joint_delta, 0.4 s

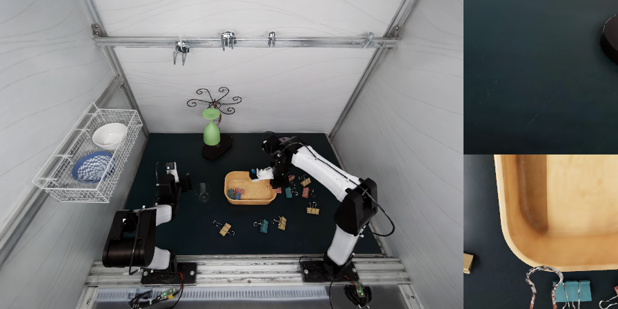R joints 33 105 98 -80 0 -55, 296 -113 169, 5 3 -100, 100 -3 5, 15. L joints 1 83 23 35 -2 -5, 382 319 102, 91 5 -42, 8 -99 7, 88. Camera -133 78 880, 64 -1 -77, -1 -100 1

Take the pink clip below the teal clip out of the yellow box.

R436265110618502429485 L500500500500500500501
